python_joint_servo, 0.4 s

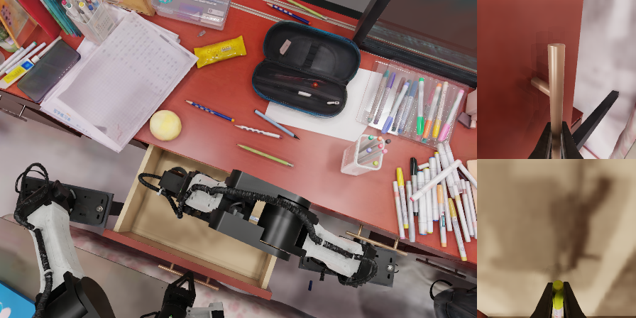R joints 78 133 69 -37 1 -2, 67 -23 42, -3 -19 -98, 98 -18 1, 11. L joints -130 145 86 -58 -37 -40, -124 21 68, 70 -10 -71, -70 11 -71, 9. Camera 28 -74 1027, 17 3 -99, 20 -98 0
right.servo_j([1.363, 2.324, 1.204, -0.648, 0.011, -0.030])
right.gripper.move(0.011)
left.servo_j([-2.262, 2.532, 1.498, -1.019, -0.648, -0.700])
left.gripper.move(0.009)

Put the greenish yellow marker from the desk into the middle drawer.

right.servo_j([1.366, 2.341, 1.193, -0.631, 0.010, -0.044])
right.gripper.move(0.000)
left.gripper.move(0.000)
